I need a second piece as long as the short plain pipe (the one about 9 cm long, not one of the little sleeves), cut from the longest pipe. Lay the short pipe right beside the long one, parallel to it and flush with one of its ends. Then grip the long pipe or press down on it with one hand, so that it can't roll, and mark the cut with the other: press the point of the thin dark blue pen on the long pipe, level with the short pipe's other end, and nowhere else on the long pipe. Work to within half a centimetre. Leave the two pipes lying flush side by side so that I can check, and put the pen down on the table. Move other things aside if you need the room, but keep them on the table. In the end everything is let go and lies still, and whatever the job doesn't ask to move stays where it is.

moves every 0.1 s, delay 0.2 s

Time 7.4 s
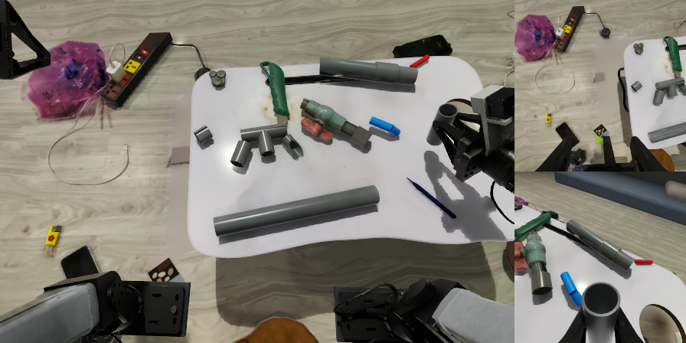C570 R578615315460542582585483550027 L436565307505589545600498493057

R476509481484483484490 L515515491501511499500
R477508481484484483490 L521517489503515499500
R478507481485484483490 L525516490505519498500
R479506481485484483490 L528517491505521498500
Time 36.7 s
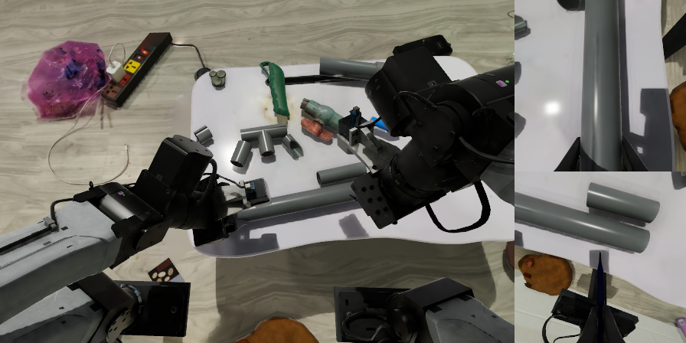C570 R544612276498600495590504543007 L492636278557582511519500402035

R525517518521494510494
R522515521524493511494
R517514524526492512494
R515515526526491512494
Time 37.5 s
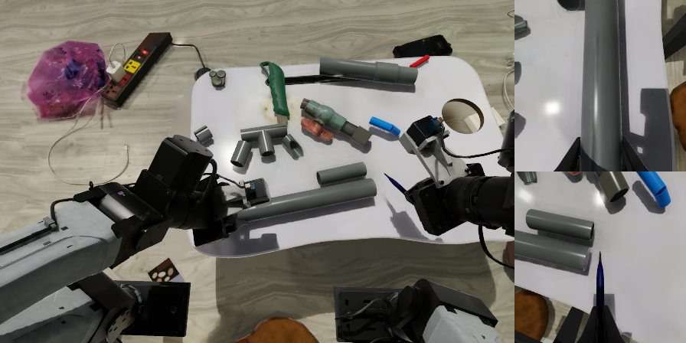C570 R562621283482593533591503541007 L492636278557582511519500402035

R512516526529490509494 L500492499
R510516524525490507494 L500490499
R507513522522491505494 L501488500
R504506518518493502494 L502488501
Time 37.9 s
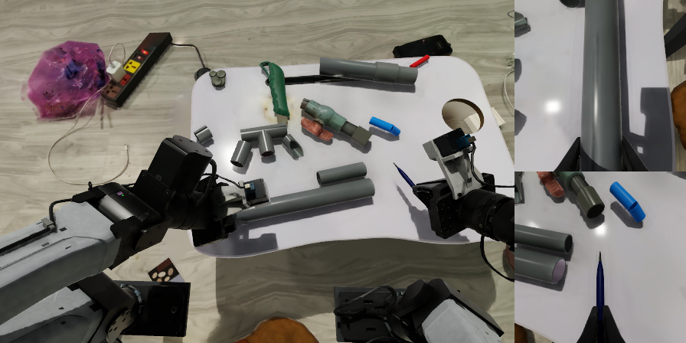C570 R569628288472580552591505542007 L492636278556582512520500402035

R501504514515494500494 L502489502
R498506509511495500494 L503490503
R497510505507497501494 L503491504
R496511503505498502494 L502491504
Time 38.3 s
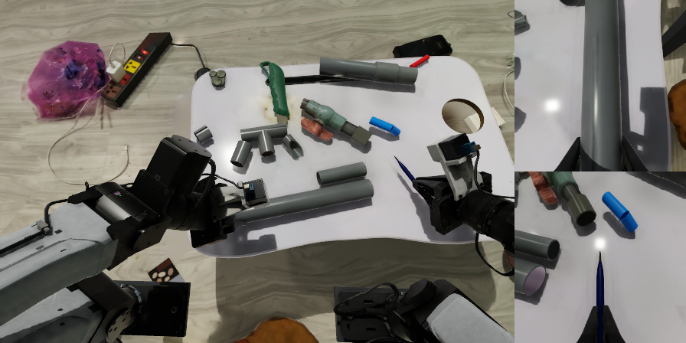C570 R571631292468573561589501546007 L491636277555583511520500402035

R496508502504498502494 L502491504
R495508502504498502494 L502491504
R495509501503498502494 L503491503
R494511500503498502494 L503491503
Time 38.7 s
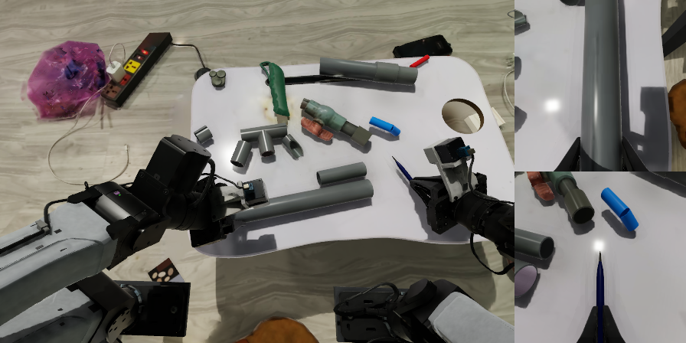C570 R572634293467571562588499547007 L491636278555583511520500402035

R494508499503498503494 L503492503
R494505499503498502494 L503493503
R494502500503499502494 L504494503502500497490
R493502499503499503494 L505494504502501497490
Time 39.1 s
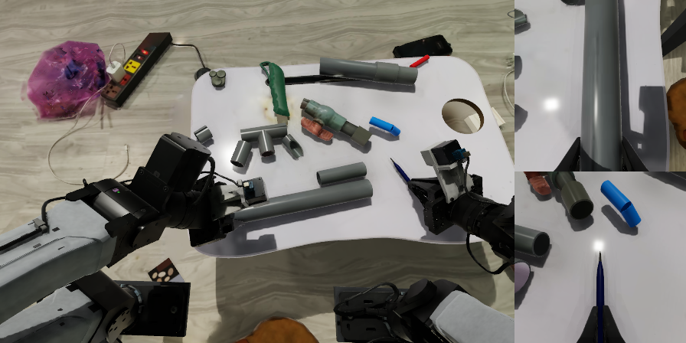C570 R572637293467571562588499547007 L491635278554583510520499402035

R493502499502499503494 L505495504502501497490
R493502499502498503494 L505495504503501497490
R494501499502499503494 L505495504502501497490
R495501499 L505495504502501497490
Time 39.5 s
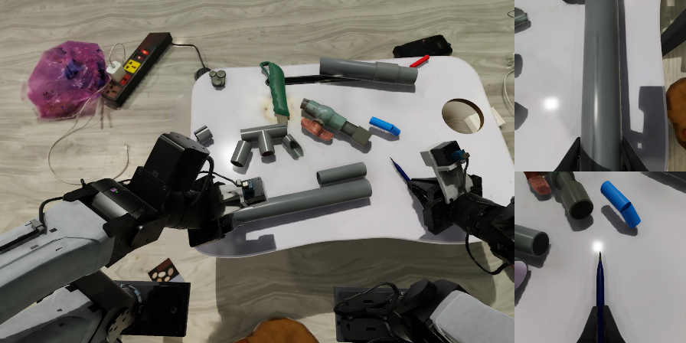C570 R572637293467571563588498547007 L490635277554583510520499402035

R497501499 L505496503502501497490
L505496503502501497490
L504497501
L503498500
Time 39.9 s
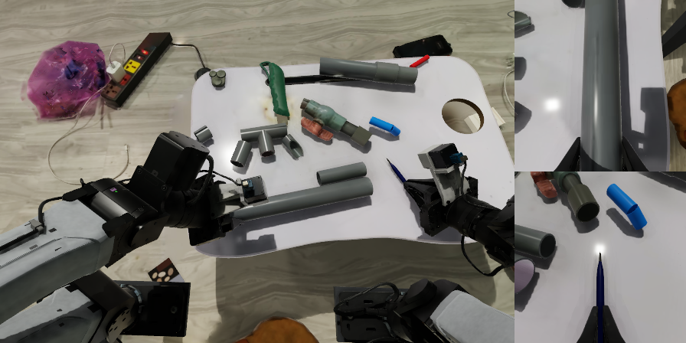C570 R570637293465569564588500548007 L491634278555583511520500402035

hold
hold
hold
hold
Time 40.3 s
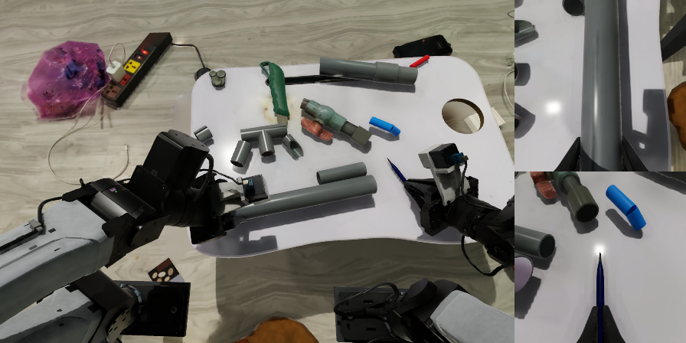C570 R570637293465569564588500548007 L492633279557582512519501402035

hold
R500500500500500500528
R500500500500500500528
R501494498500500500520 L499502500
R501489497 L498503502499499501490
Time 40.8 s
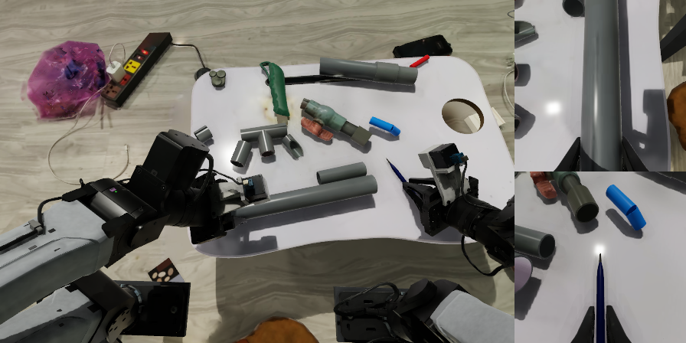C570 R570637293465569564588500548023 L492633279557581512519501402035

R503480496 L499505502
R505472498 L499507502
R508465501 L498508502
R506465500 L498508501
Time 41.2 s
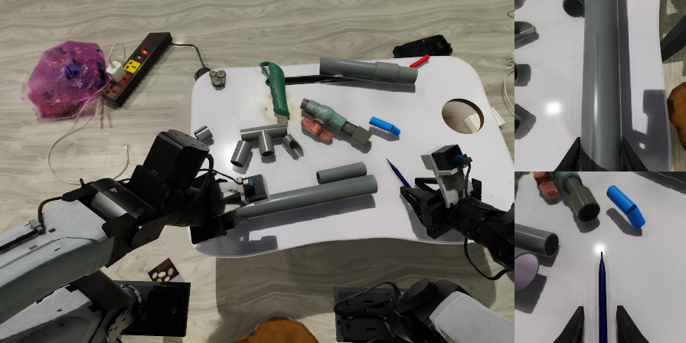C570 R571635292466569564588500547033 L492633279557581512519501402035

R503469499 L498508501
R501474498498499502500 L497508499
R500478498498499502500 L496509498
R500480499 L496509498
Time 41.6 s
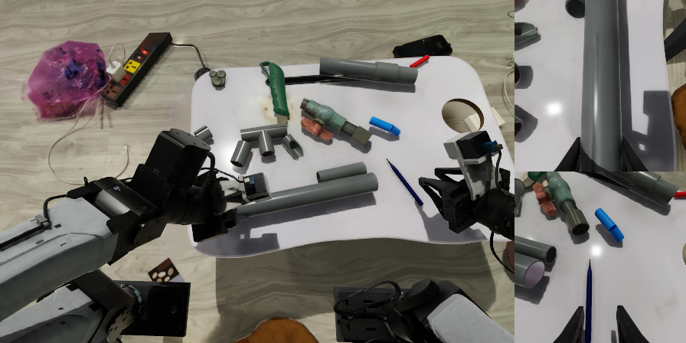C570 R575625293467568565588497547033 L492634280557581512520501402035

R501482499 L496509497
R501484500 L495510496
R502484501 L495510496
R502484501 L495510496
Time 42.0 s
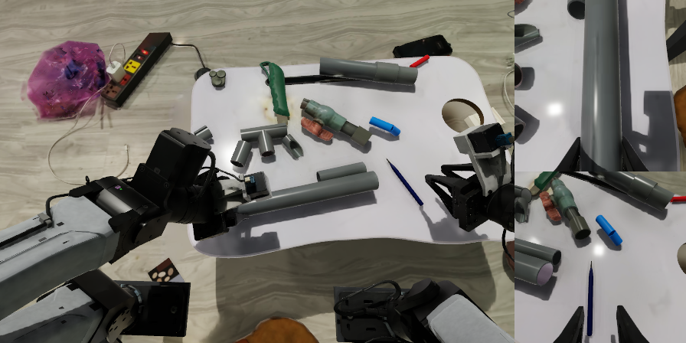C570 R575621292466569564588500548033 L493634280557581513520502402035

R503483502 L495509495
R503485501 L497506497
R502488501 L499503499
R501490501
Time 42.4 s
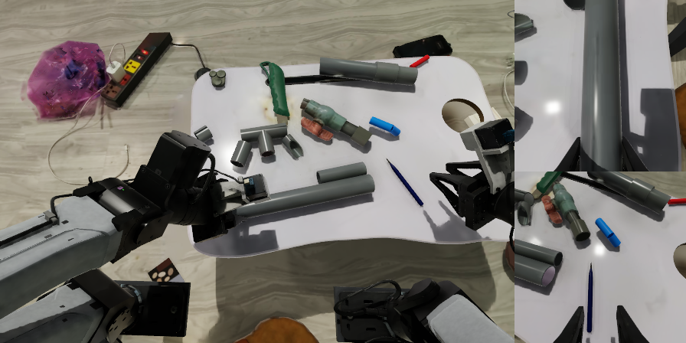C570 R576619292465569563588500548033 L492636280556582512520500402035

R500491502 L499502499
R501491502 L498502499
R501491502 L499502499
R501492502 L498502499
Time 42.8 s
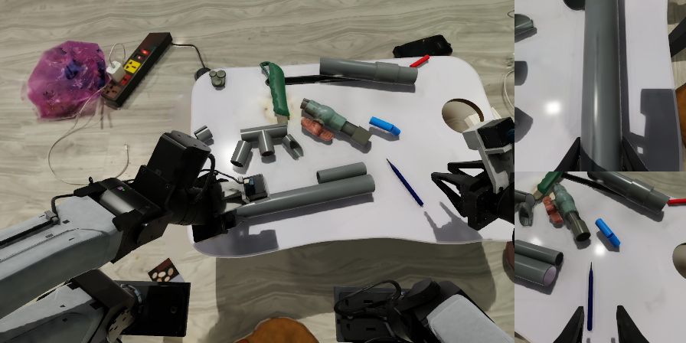C570 R576618292465569563588501548033 L492636280557582512520500402035

R500495501 L498502499
L499502499
L499502499
L498502499
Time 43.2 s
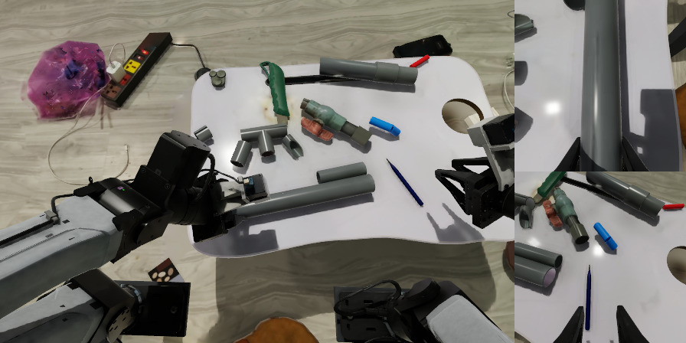C570 R576616293466569564588499548033 L492636280557581512520500402035

L499502499
L499502499
L499502499
L499501499500500500526
L500501500500500500526
L498492499500500500523
L498481501
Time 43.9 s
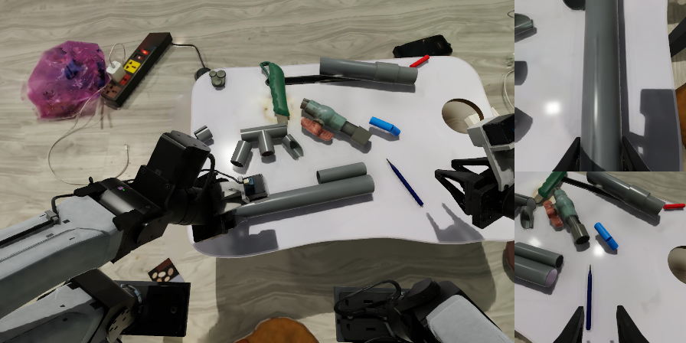C570 R576616293465569564588500548033 L492637279557582511520500402048

L494464502
L493451503
L488440501
L483437495
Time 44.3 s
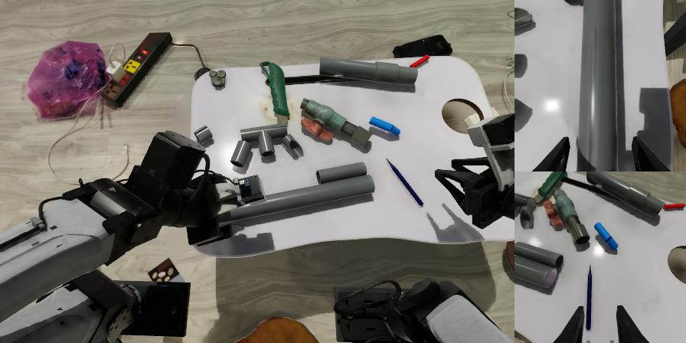C570 R576616293465569564588500548033 L490633279556582512521500402060

L485457489496502501500
L490477486495503502500
L495494484494503502500
L497495489496502501500
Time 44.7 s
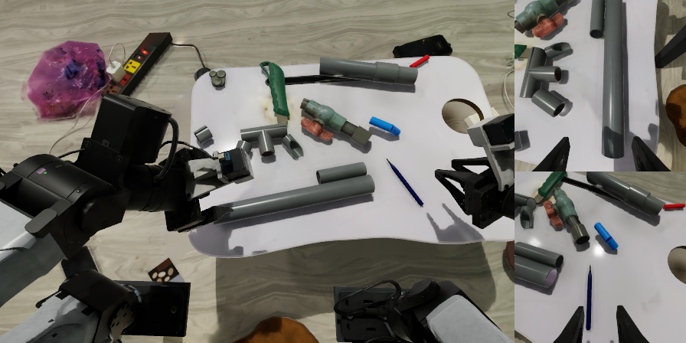C570 R576616293465569564588500548033 L486616282557580516522504402060

L500493495
L501491498
L502491500
L502491502
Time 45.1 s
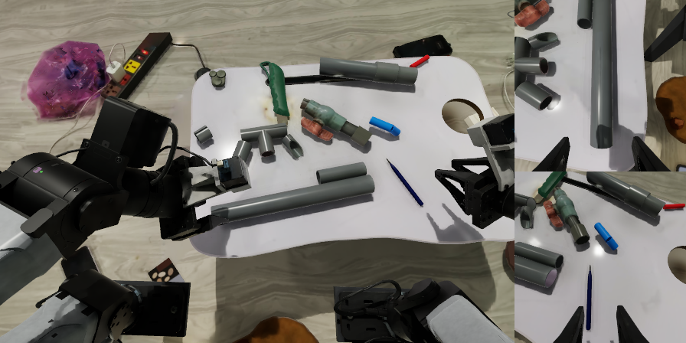C570 R576616293465569564588500548033 L485617278555583510520499402060

L501494502
L501497501
hold
hold
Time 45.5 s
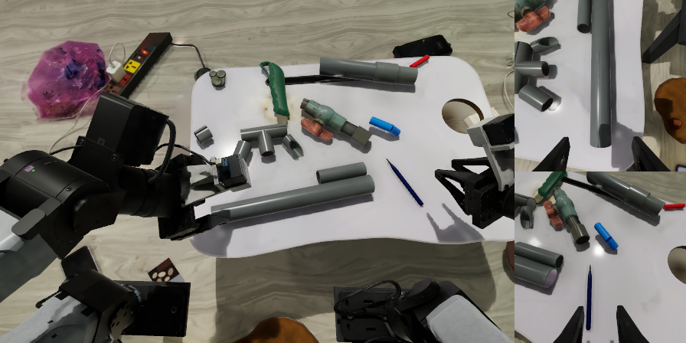C570 R576616293465569564588500548033 L485615278556582511519499402060

hold
hold
hold
hold
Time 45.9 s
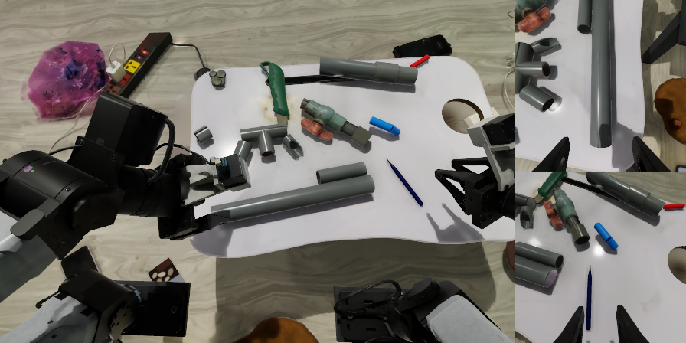C570 R576616293465569564588500548033 L485615278556582511519500402060

hold
hold
hold
hold
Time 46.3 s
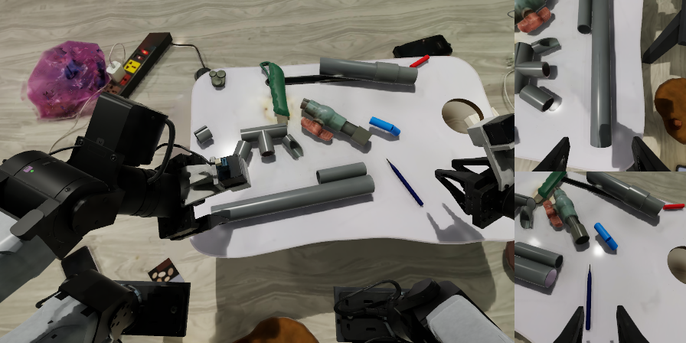C570 R576616293466569564588500548033 L485615279556582511519500402060

hold
hold
hold
hold
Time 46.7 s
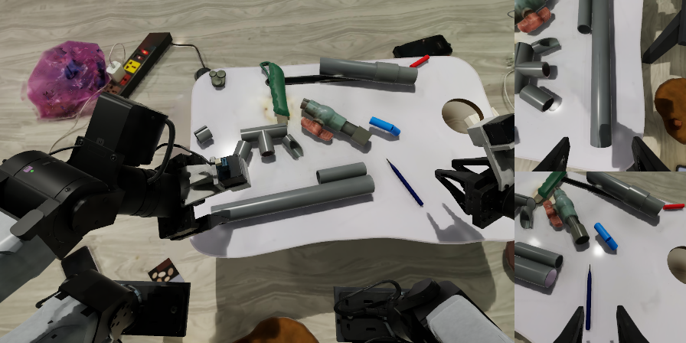C570 R576616293466569564588500548033 L485615279556582511519500402060

done
